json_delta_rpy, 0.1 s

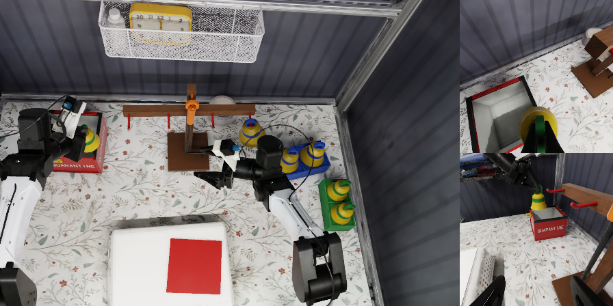R 437 -71 214, 24 96 -17, 97 -25 -5, 69. L 514 235 237, 69 -33 -64, -45 -89 -2, 8. Camera 2 -2 1205, 42 -13 -90, -6 -99 12

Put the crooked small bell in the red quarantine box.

{"right": {"position": {"x": 1.1, "y": -0.7, "z": -0.2}, "rotation": {"roll": -0.1, "pitch": 0.0, "yaw": -0.5}}, "left": {"position": {"x": 12.7, "y": 4.1, "z": -3.4}, "rotation": {"roll": 0.0, "pitch": 0.0, "yaw": 1.0}, "grip": 0.00}}
